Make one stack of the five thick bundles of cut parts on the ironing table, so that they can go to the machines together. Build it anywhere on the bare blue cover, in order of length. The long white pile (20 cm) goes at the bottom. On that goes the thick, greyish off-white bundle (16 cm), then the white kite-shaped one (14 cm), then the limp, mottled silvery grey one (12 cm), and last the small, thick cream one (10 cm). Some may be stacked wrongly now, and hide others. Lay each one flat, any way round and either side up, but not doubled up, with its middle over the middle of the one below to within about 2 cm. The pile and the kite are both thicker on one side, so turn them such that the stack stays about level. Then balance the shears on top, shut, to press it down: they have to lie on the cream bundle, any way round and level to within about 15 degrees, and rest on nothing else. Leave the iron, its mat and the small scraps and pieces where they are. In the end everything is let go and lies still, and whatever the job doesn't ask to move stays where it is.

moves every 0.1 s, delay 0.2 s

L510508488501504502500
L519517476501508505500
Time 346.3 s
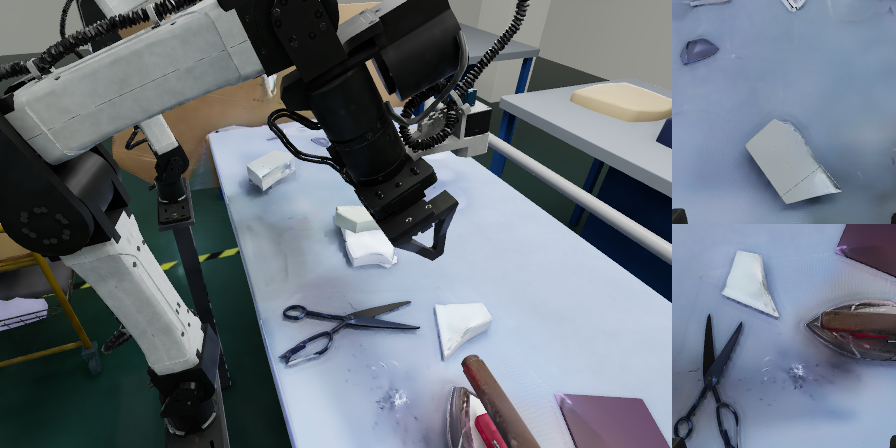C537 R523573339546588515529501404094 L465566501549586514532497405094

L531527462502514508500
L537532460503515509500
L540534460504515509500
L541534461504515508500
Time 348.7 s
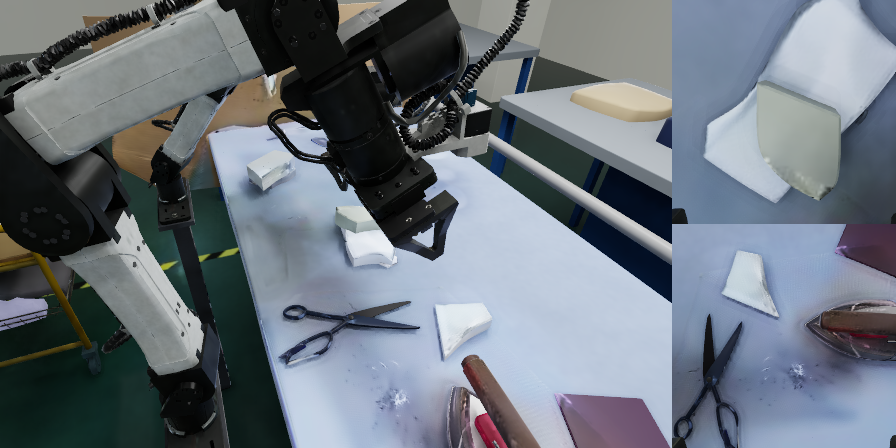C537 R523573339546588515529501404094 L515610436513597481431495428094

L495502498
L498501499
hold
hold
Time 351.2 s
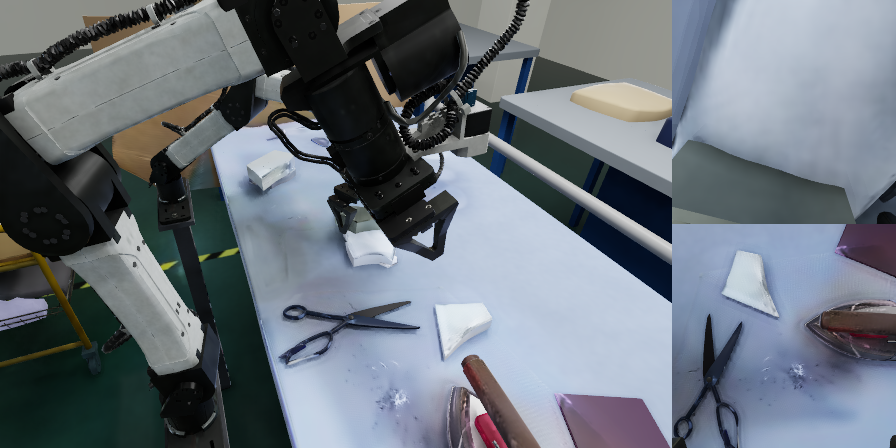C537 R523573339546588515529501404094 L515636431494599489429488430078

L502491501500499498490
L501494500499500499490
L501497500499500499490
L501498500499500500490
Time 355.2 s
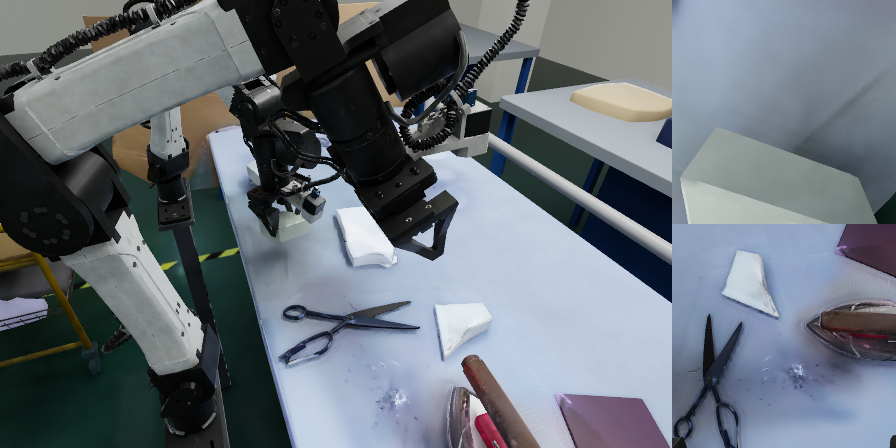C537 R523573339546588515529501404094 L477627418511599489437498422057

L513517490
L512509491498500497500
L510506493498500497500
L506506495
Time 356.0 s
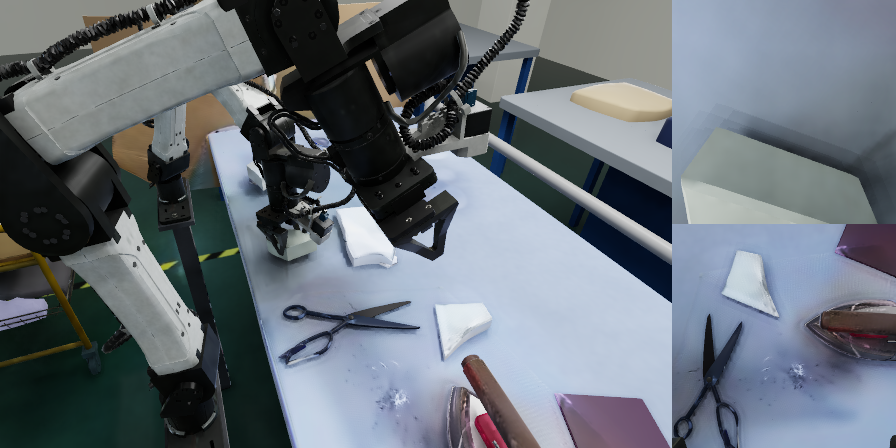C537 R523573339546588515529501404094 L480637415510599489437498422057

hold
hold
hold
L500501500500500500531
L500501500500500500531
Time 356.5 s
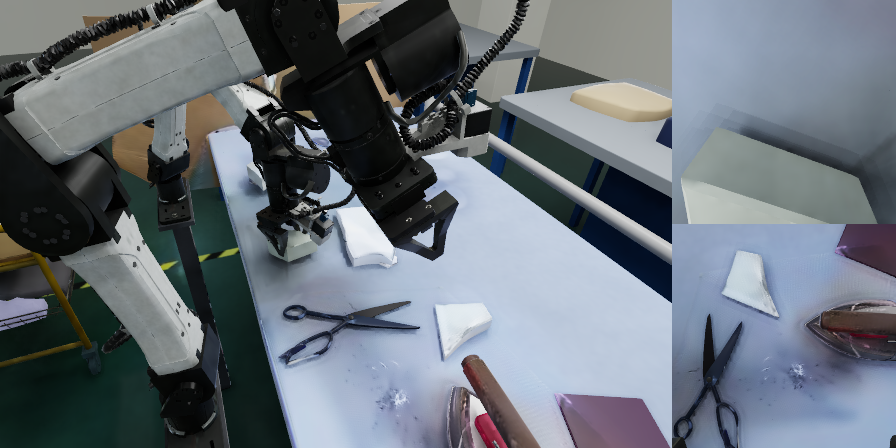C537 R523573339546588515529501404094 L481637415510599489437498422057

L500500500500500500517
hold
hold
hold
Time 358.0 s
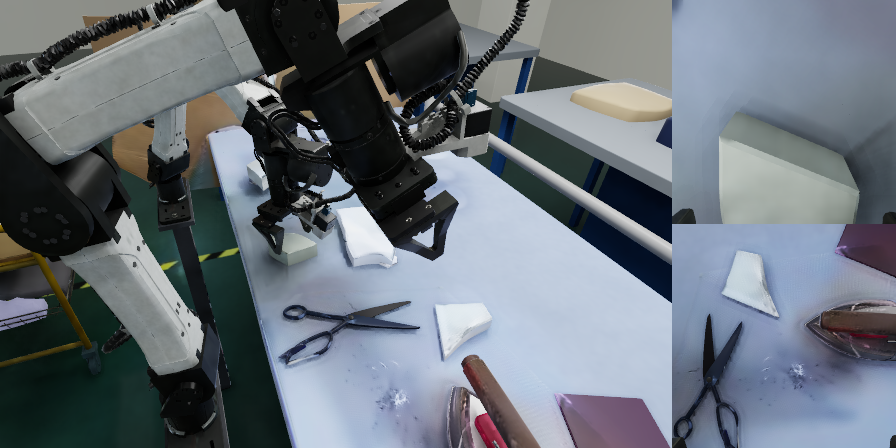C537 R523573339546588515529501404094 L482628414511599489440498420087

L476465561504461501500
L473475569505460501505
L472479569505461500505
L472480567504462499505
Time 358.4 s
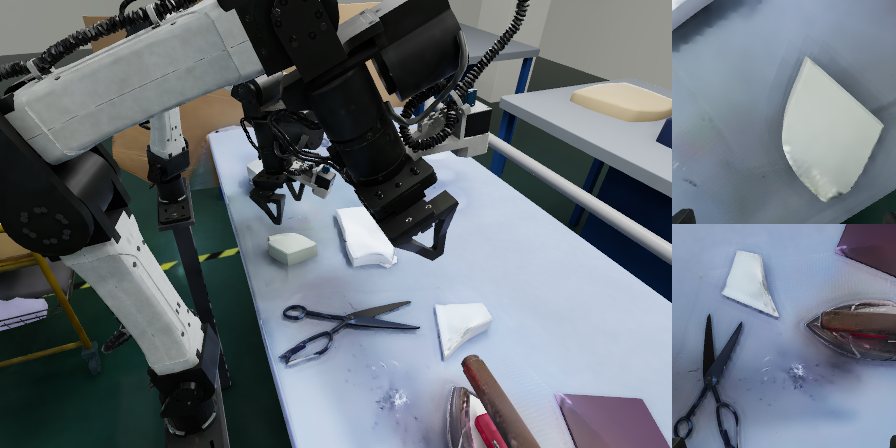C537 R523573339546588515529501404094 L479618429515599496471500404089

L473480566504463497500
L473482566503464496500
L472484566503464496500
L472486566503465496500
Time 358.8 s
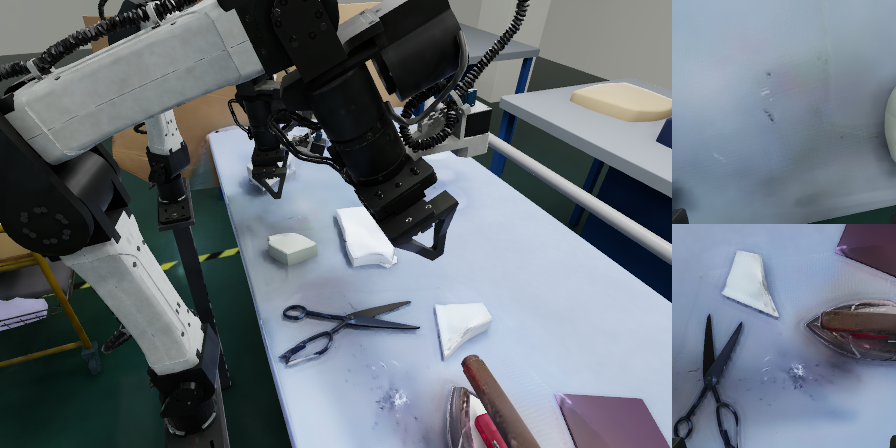C537 R523573339546588515529501404094 L473615450517598505509503400093

L472486564504465495500
L471488563504466495500
L471490562504466494500
L472492558503468493500
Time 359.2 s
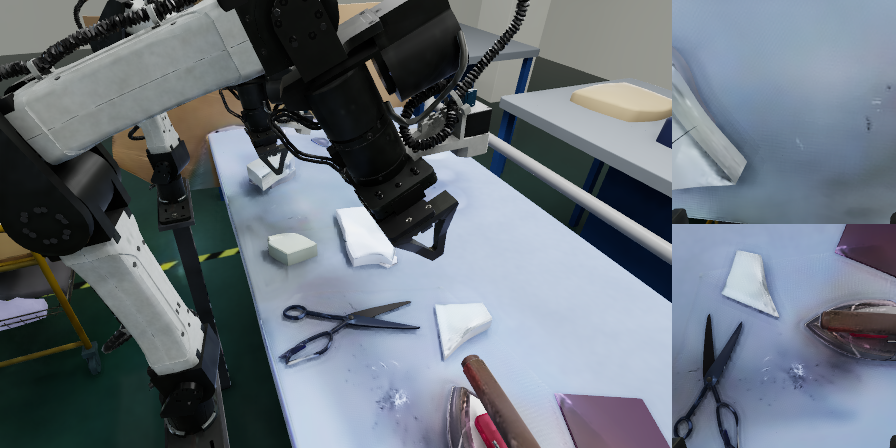C537 R523573339546588515529501404094 L467613472518597513546504411093

L475494553503469492500
L482495540503475492500
L489495530503479491500
L497494518503487492500
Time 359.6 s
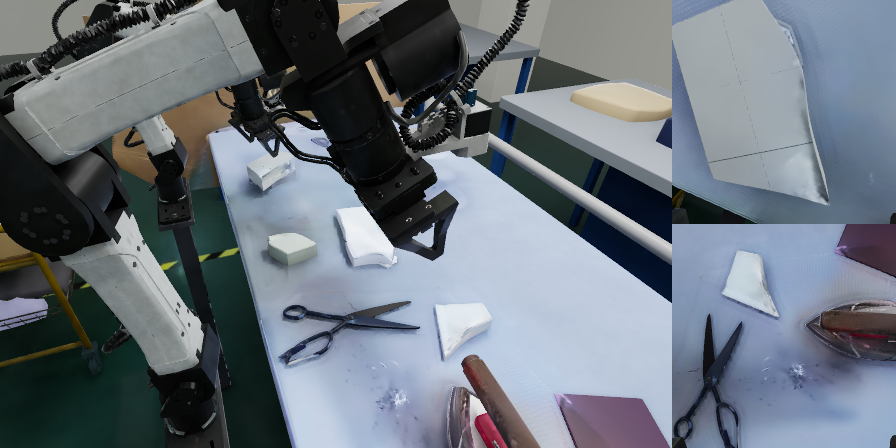C537 R523573339546588515529501404094 L458613490515597521573503432093

L500492511503492493500
L502491507503496494500
L501491505503498495500
L501491505503498495500
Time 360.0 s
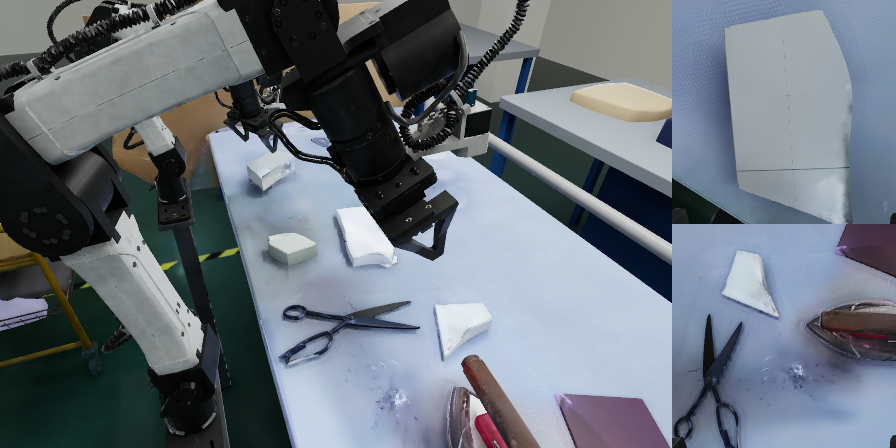C537 R523573339546588515529501404094 L457614493515596523580502439093

L500491505503498495500
L500492505503498496500
L500495503502499498500
L500499502
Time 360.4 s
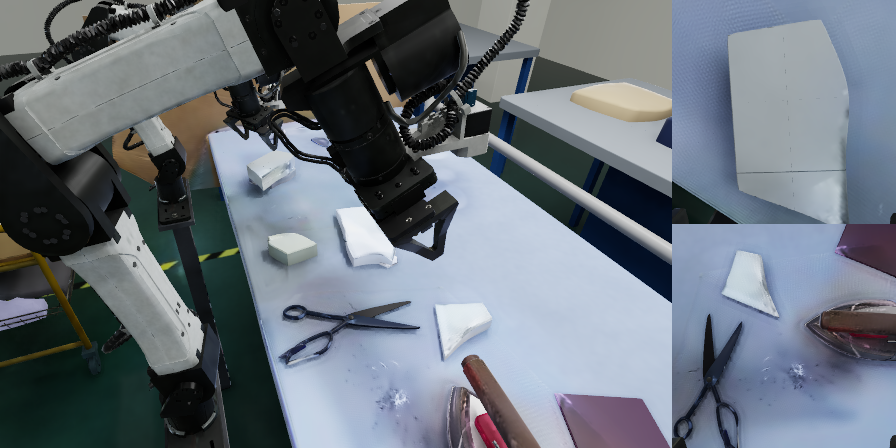C537 R523573339546588515529501404094 L457612494519595525580500440093

hold
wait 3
L505515504498499500500
L510529509496498500500
L511542510494498501500
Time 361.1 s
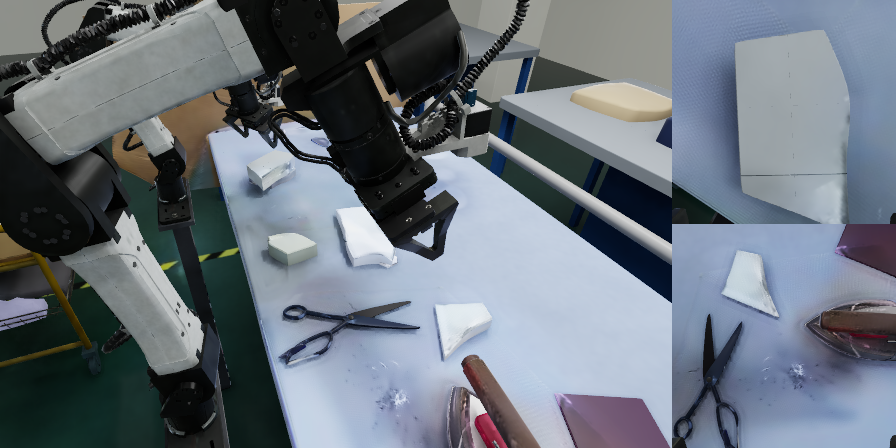C537 R523573339546588515529501404094 L457612495519595526581500441093

L514547506493500501500
L515541500494502498500
L514534497495503497500
L513526496496504496500
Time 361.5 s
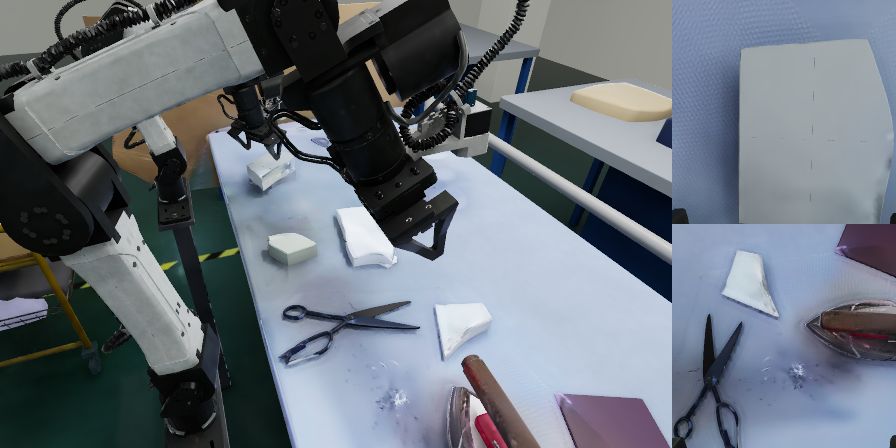C537 R523573339546588515529501404094 L457625499514596524584501446093

L510523497497504497500
L506522496497503499500
L502523496497503502500
L497522496496502504500
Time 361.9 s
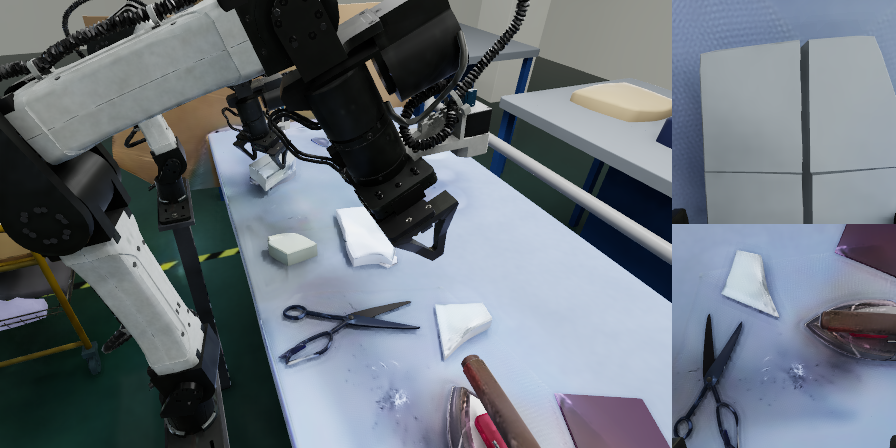C537 R523573339546588515529501404094 L461630499521595524584495445093

L493522495497502506500
L491518495497502506500
L490516494497502507500
L489515494496502508500
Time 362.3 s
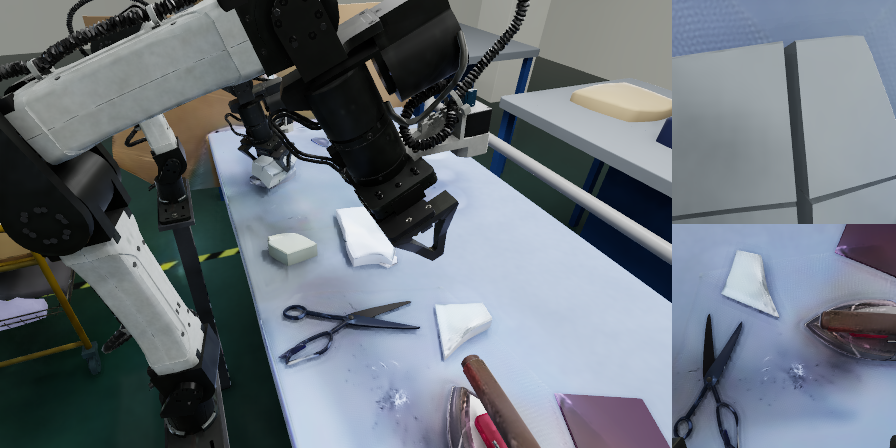C537 R523573339546588515529501404094 L463632500524594524583493445094

L488515494496502508500
L488515494496502508495
L488514494497502508495
L487512495497502508493
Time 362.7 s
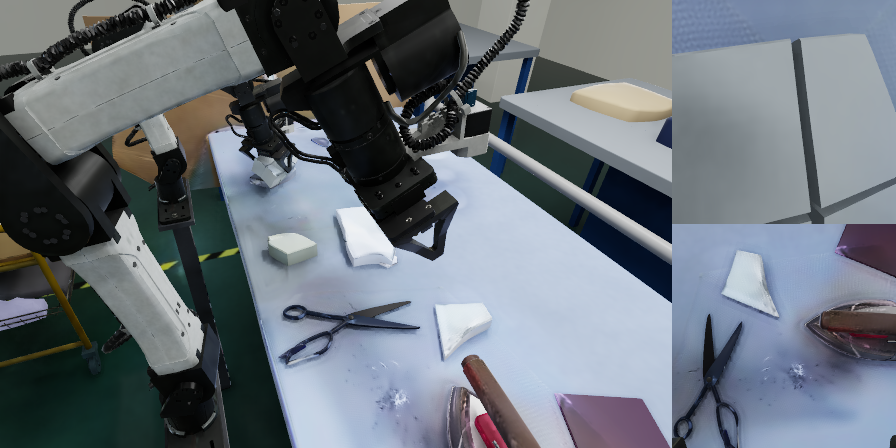C537 R523573339546588515529501404094 L464633500524594523583492445092

L486510495497502507493
L485510495498502507493
L486509495498501507493
L491504496498501505493
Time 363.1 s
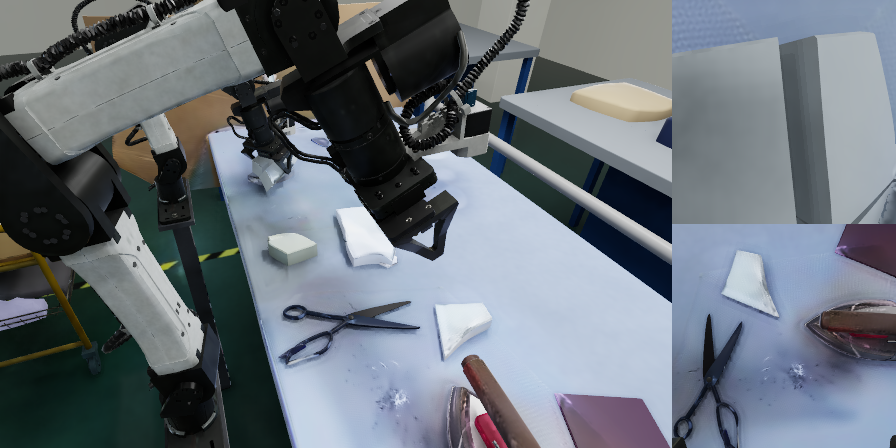C537 R523573339546588515529501404094 L463635499522595522583494444082

L494501497499501503493
L496499498499500502493
L499499499499500501493
L501498500500500500493
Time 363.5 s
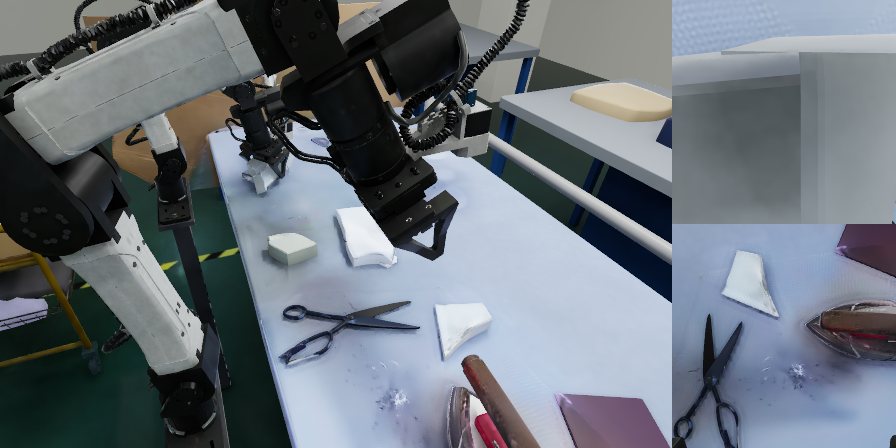C537 R523573339546588515529501404094 L461636499518596521583497444072

L504497501500500498493
L506497502501500497493
L507496502501500497500
L507496502501500497500
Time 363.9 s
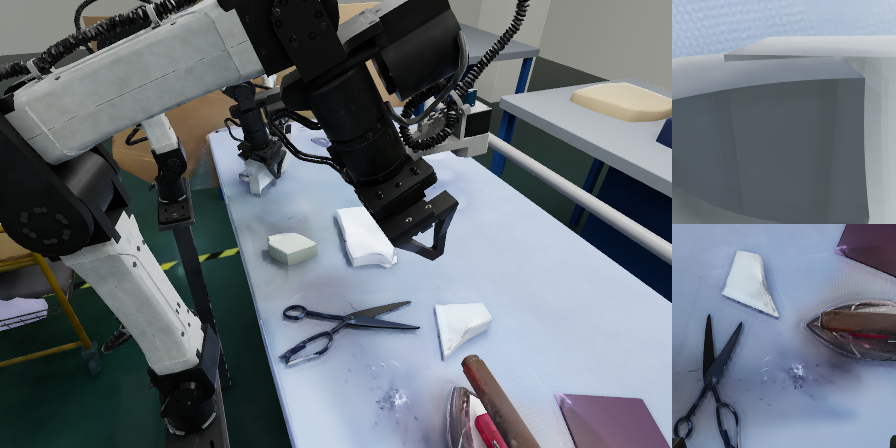C537 R523573339546588515529501404094 L459637498516597520583498444063

L506497502501500497500
L506497502501500497500
L506497502501500497500
L506497502
L506497502
L505497501
L505497501
L505497501
L505497501
L505497501
L504497501
L504497501
L504498501
L503498501
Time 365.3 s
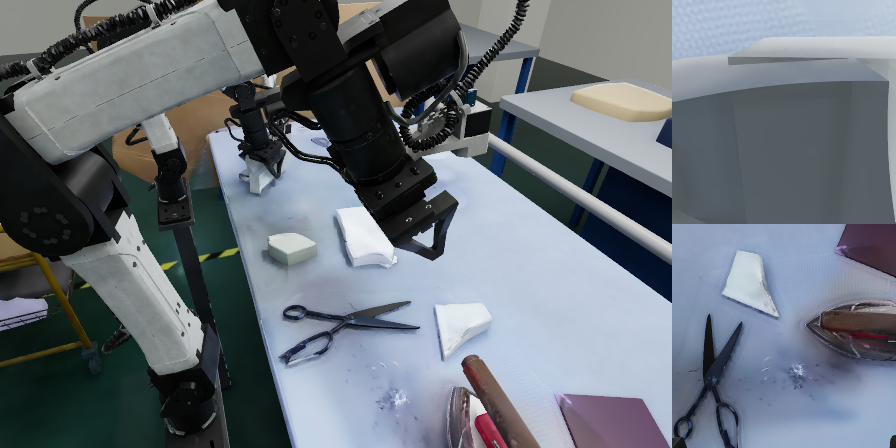C537 R523573339546588515529501404094 L460637498516597520583498444061

L502498500
hold
hold
hold
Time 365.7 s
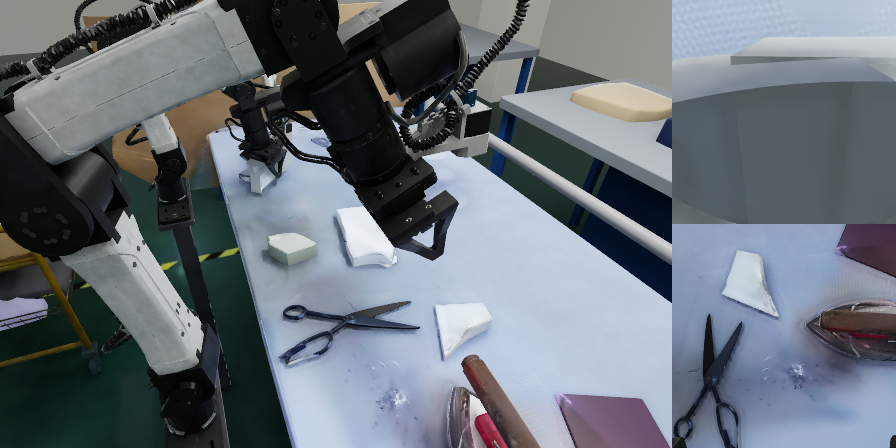C537 R523573339546588515529501404094 L460636498517596521582497444061

hold
hold
hold
hold
hold
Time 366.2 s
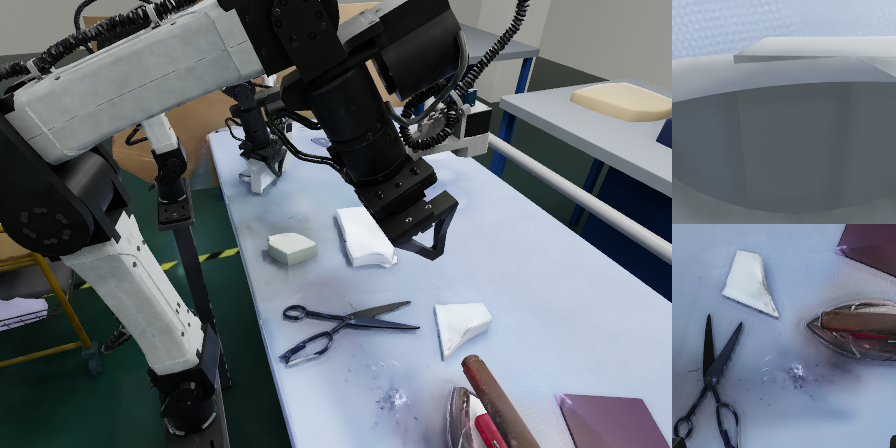C537 R523573339546588515529501404094 L460636498518596521582497444061

hold
hold
hold
hold
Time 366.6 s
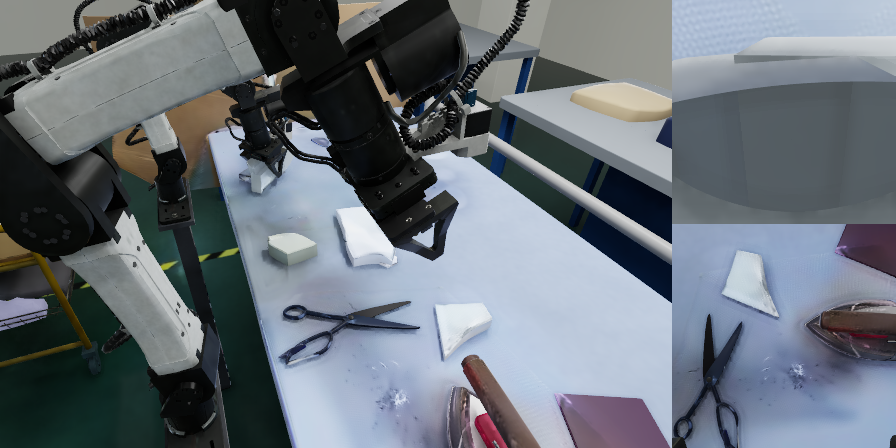C537 R523573339546588515529501404094 L460636498518596521582497444061

hold
L499488500
L499476500
L497455498500500501517
L491444494499500503517
L481451487498500506526
L473464482497499509517
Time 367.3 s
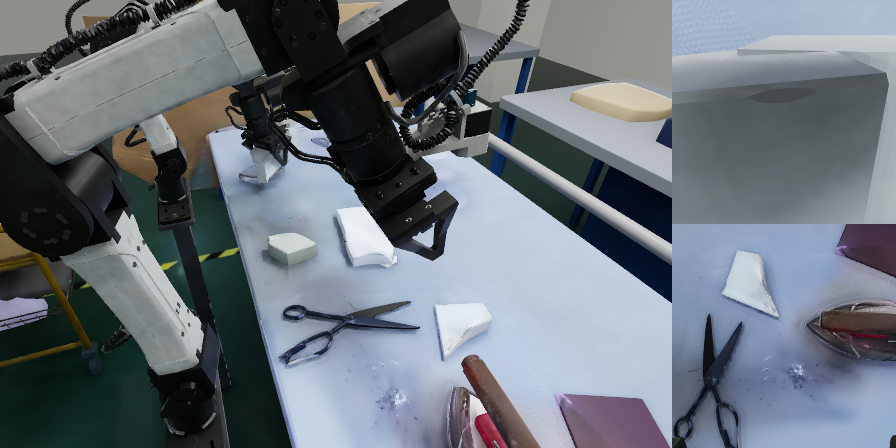C537 R523573339546588515529501404094 L465622500525594523582492443077

L469488483496499512509
L473502489496498512500
L479508494497498510500
L485507496498498508500
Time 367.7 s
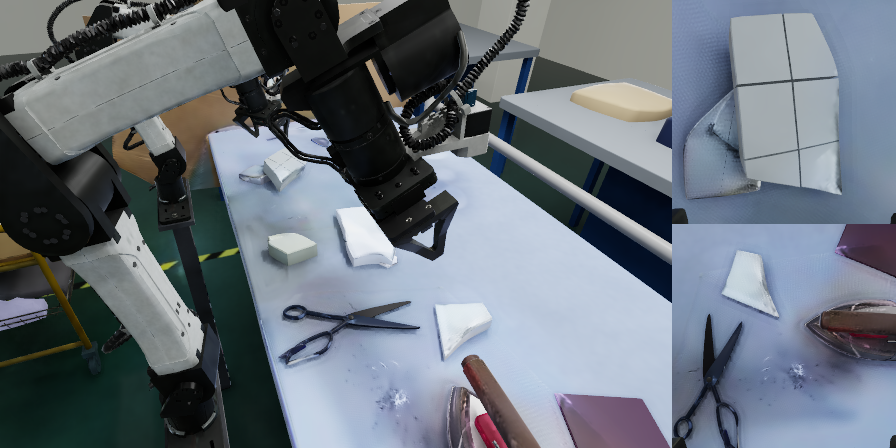C537 R523573339546588515529501404094 L462611496525594522581492443094

L488506497498498506500
L489506498499499506500
L491505498499499505500
L494504499500499504500
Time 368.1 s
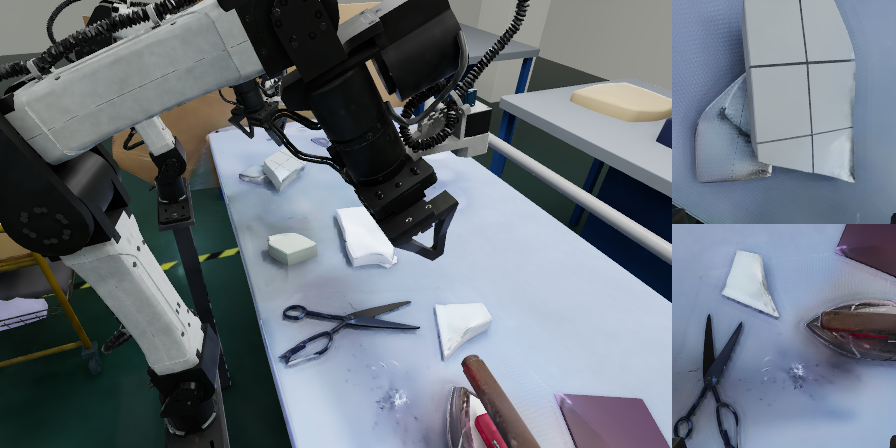C537 R523573339546588515529501404094 L460611496521595521582494443094

L496504500
L498503500
L499503501
L499503500
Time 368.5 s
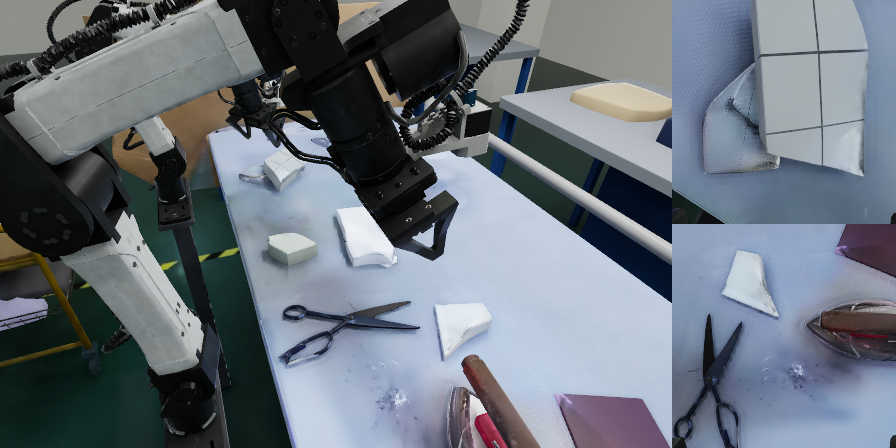C537 R523573339546588515529501404094 L458612496519596521583496444094

L500503500
L500503500
L500503500
hold
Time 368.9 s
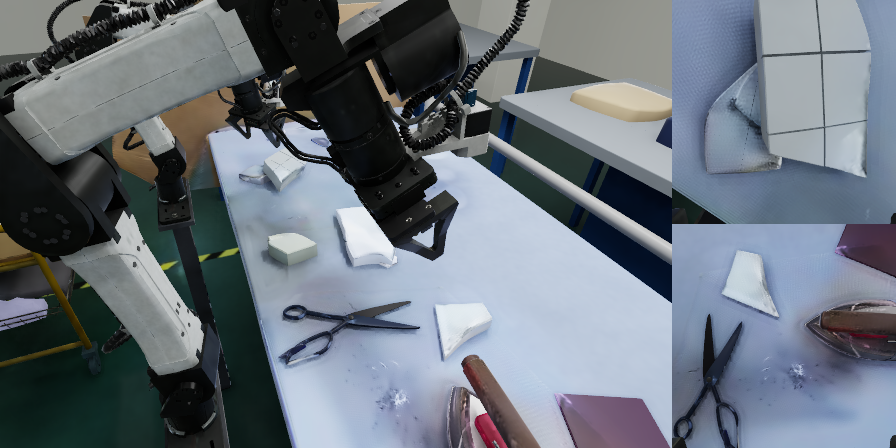C537 R523573339546588515529501404094 L458612496518596521583497444094

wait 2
L511512508502499501500
L523523516504497503500
L531536522507494504500
L537539525511492502500
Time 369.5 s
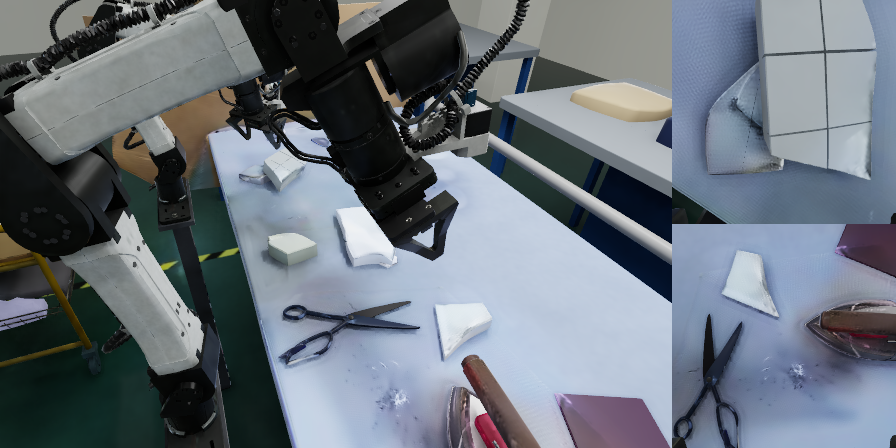C537 R523573339546588515529501404094 L459616497513597521583501445094

L533535521511493497500
L526533516509495495500
L518527512506496493500
L514523509504497494500
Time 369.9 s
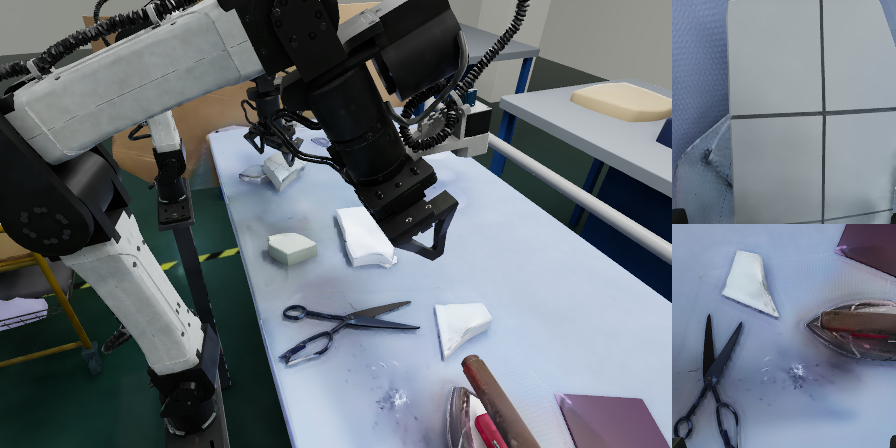C537 R523573339546588515529501404094 L466630501505596529586511449094

L511518507503498495500
L507518506503499497500
L502518505
L498516503
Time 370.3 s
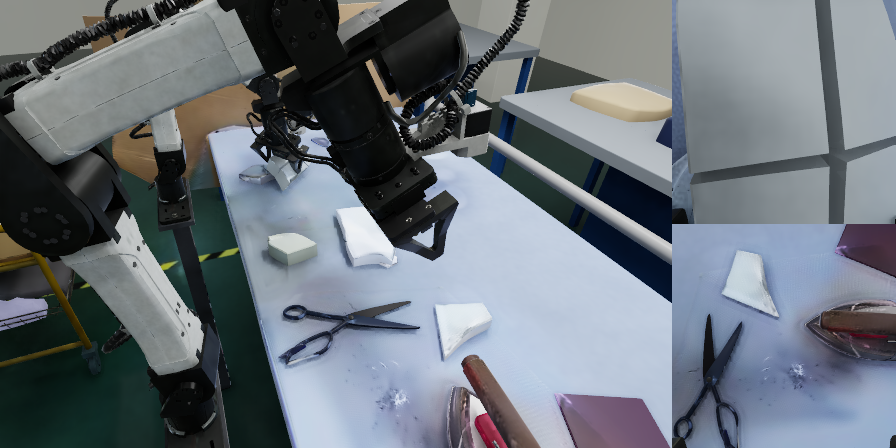C537 R523573339546588515529501404094 L470634502509595531587507450094

L499510503
L502505504
L503502504502499498500
L503502504
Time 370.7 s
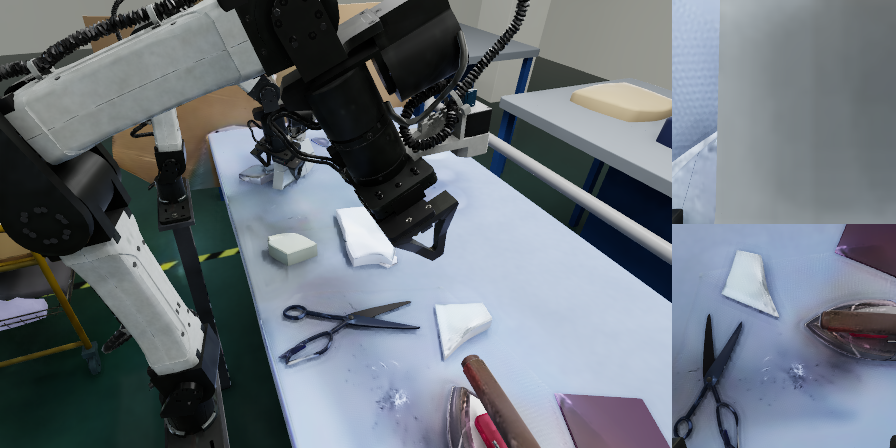C537 R523573339546588515529501404094 L469638502507595531586509451094

L503502503501499498495
L503502504501499498495
L503502503501499498493
L502502502501499498493
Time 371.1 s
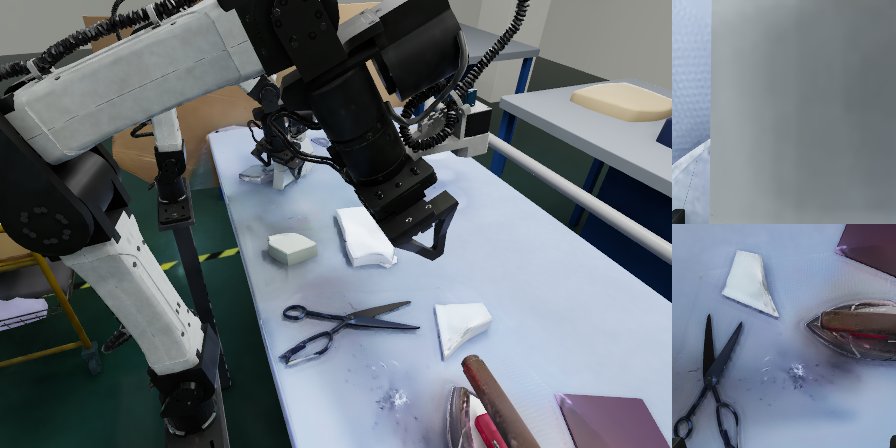C537 R523573339546588515529501404094 L469638503508595532586509451090

L501501501500499499493
L500501501500500500493
L500501500499500500493
L499501500499500500493
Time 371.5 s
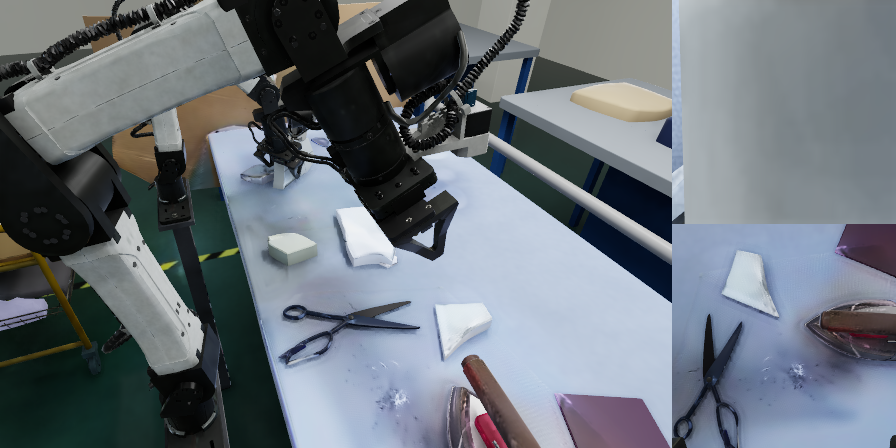C537 R523573339546588515529501404094 L470638503509594533587508451079

L499501500499500500493
L500500499499500500493
L501500499499500500493
L501500498499501500493
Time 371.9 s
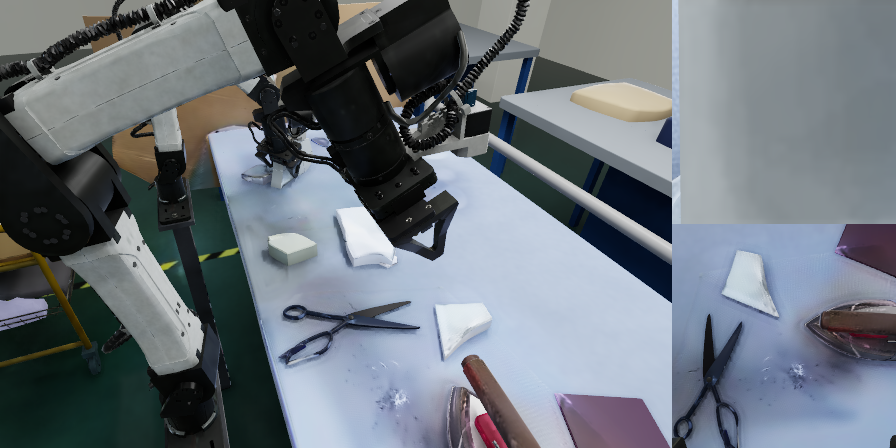C537 R523573339546588515529501404094 L469638503509594533587509452070

L501500498499501500494
hold
hold
hold
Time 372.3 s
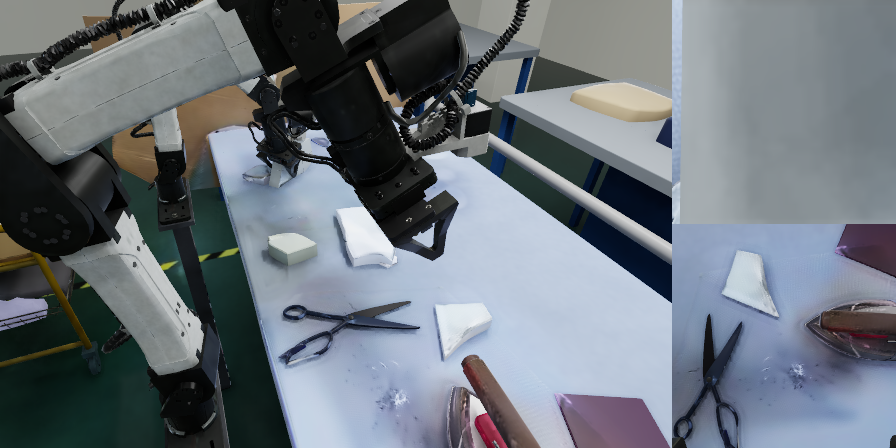C537 R523573339546588515529501404094 L469638504509594533587509452061

hold
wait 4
L501488499
L500477499
L501455495500503500508
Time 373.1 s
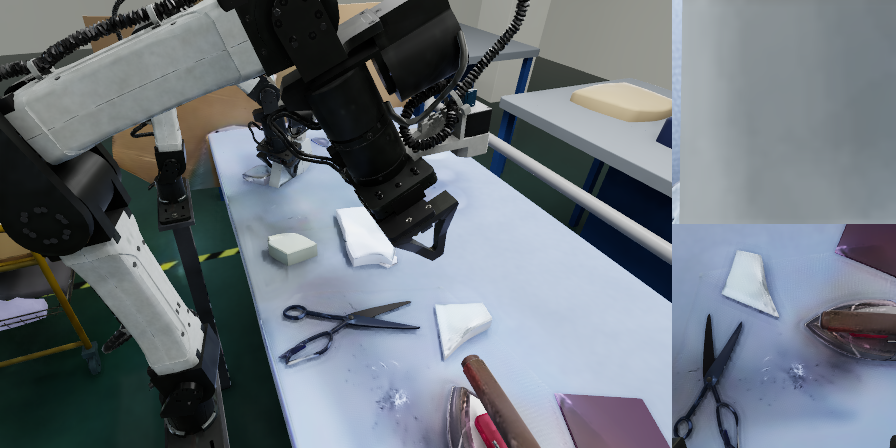C537 R523573339546588515529501404094 L469638504509594533587509452061

L500437490500507500509
L496433474500514500530
L491439459499520502526
L484461456499521505513
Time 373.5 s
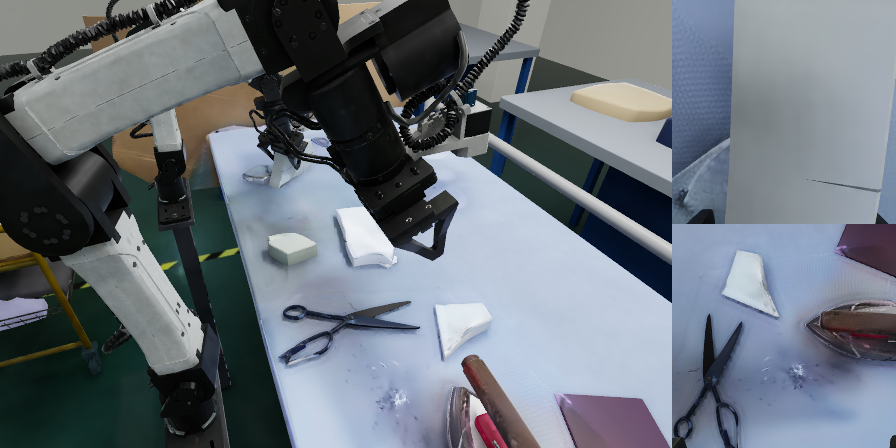C537 R523573339546588515529501404094 L473625501514594531585505447082

L483477463499518506500
L485485481500511504500
L488487493500505502500
L491487500
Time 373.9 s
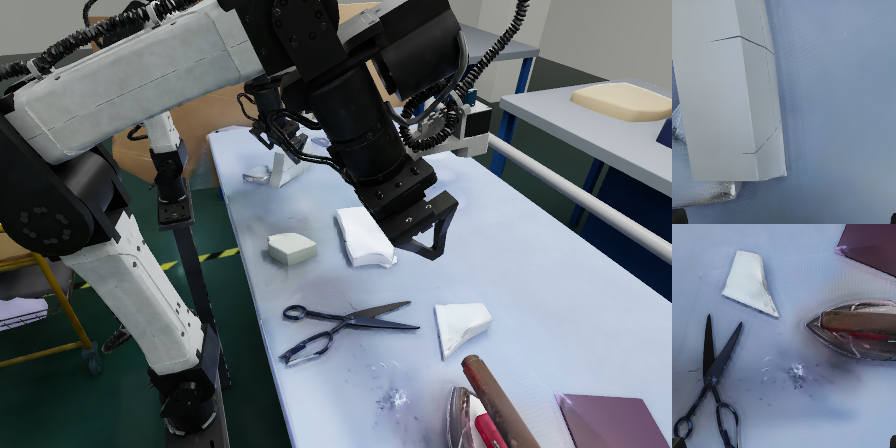C537 R523573339546588515529501404094 L472619487516595526572507431094

L492487501
L494487501
L494487501
L496488502
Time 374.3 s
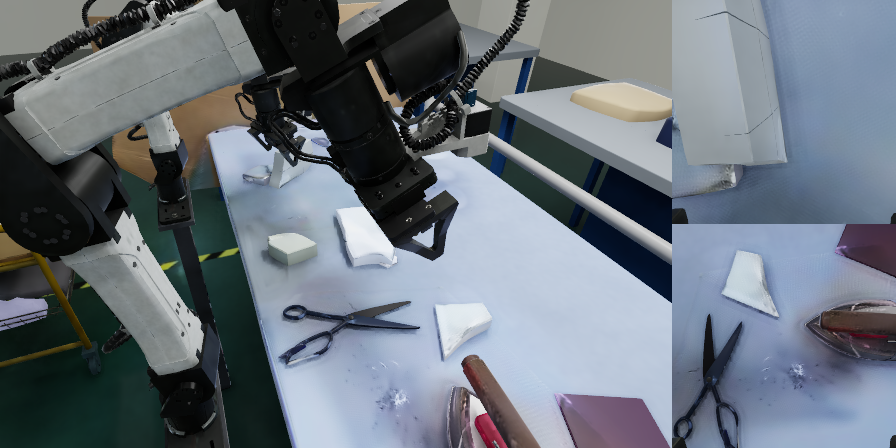C537 R523573339546588515529501404094 L471618487515596525571507430094

L498492502
L500496502
L500498502
L501499502
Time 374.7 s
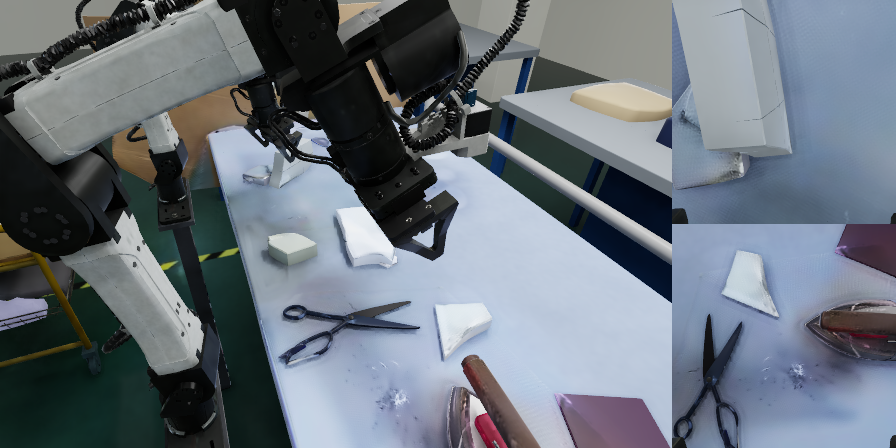C537 R523573339546588515529501404094 L469616487516596525571507429094

L501499502
L501499502
L501499502
L501499502
L501499502
L504499511493496502500
L507499520485493504500
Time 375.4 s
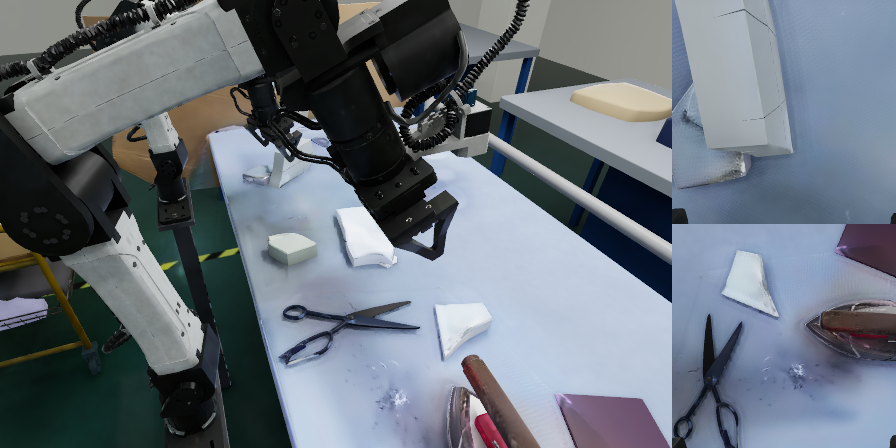C537 R523573339546588515529501404094 L469615487516596525571507430094

L510502527475489507500
L508510522468490510500
L507519519472496509495
L508522519479501507495
